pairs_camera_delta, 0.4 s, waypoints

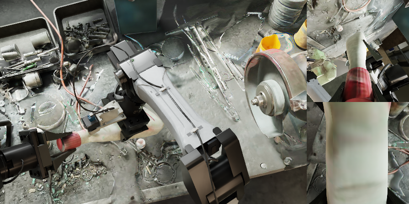R -90 64 802, -38 59 71, -53 -77 35, 69. L -188 89 703, 71 -22 67, -23 -97 -8, 36. Camera 903, 0 -38 -92

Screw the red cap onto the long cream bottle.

R: position x=-5 y=+2 z=-5 rotation rx=+0.0 ry=-1.0 rz=-0.1 grip=-40 | L: position x=+5 y=+7 z=+4 rotation rx=-0.9 ry=+1.0 rz=+0.7 grip=-36
